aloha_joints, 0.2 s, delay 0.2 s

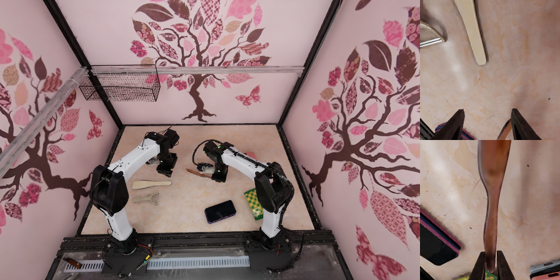R joints 36 106 82 -67 0 -38, 274 -106 89, 0 -1 -100, 96 -28 0, 11. L joints -25 106 91 -74 3 -104, 309 145 124, -1 -4 -100, 98 -20 0, 52. Camera -127 -41 893, 64 -2 -77, -3 -100 0
[-0.441, 1.849, 1.581, -1.288, 0.045, -1.820, 0.56, 0.631, 1.850, 1.437, -1.161, 0.002, -0.661, 0.11]

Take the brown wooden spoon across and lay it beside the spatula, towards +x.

[-0.497, 1.946, 1.764, -1.341, 0.155, -1.842, 0.56, 0.631, 1.850, 1.437, -1.161, 0.002, -0.661, 0.00]
